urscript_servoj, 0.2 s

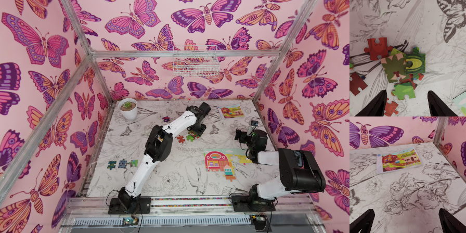R joints -8 87 21 41 1 2, 379 -357 94, 90 -13 -42, -16 -99 -3, 92. L joints -43 140 128 -61 -6 -2, 408 -58 75, 28 -14 -95, -64 -77 -7, 59. Camera -137 90 879, 63 -1 -77, -2 -100 0
servoj([-0.1346, 1.5099, 0.3749, 0.7073, 0.0088, 0.0284]) # right
rq_move(0) # right
servoj([-0.7549, 2.4438, 2.2383, -1.0621, -0.0965, -0.0374]) # left
rq_move(92) # left

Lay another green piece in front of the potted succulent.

servoj([-0.7745, 2.5258, 2.3189, -1.0730, -0.1021, -0.0168]) # left
rq_move(91) # left
